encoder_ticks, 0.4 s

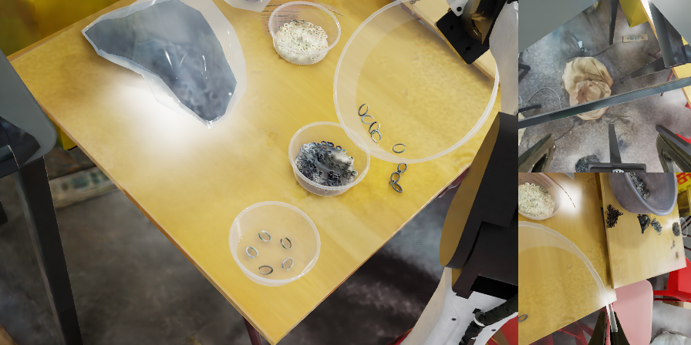R joints -33 100 89 -34 -3 -55, 417 -458 225, 62 -34 -71, 19 -81 56, 6. L joints 12 76 98 -84 5 10, 270 244 312, 46 1 -89, 2 -100 -1, 93. Camera -107 74 835, 50 -27 -83, -32 -94 11
1676,3189,3064,1662,2018,1423,6,2189,2918,3160,1088,2105,2164,93

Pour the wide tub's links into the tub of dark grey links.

1682,3168,3062,1689,2018,1418,1,2189,2918,3160,1088,2105,2164,93
